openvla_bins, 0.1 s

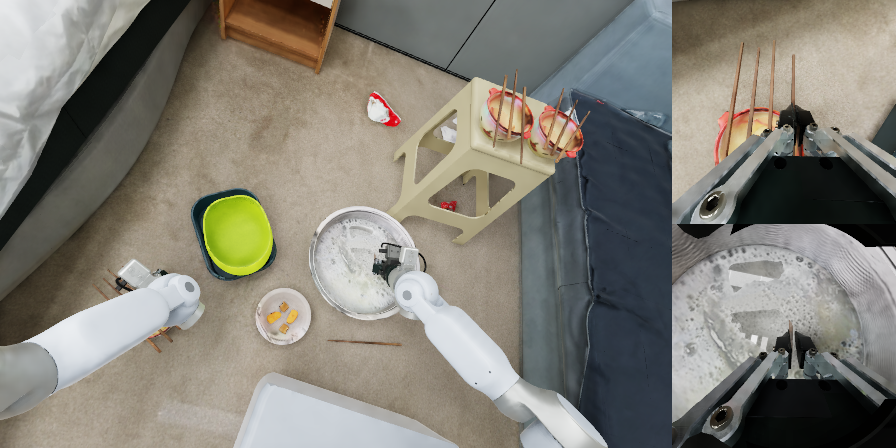R 130 116 1043, -18 -14 97, 97 15 20, 10. L -495 152 852, -63 2 78, 53 -72 45, 5. Camera 1025, 26 -36 -90

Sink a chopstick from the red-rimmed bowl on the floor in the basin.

127 128 128 128 127 129 65 128 128 128 128 128 128 6
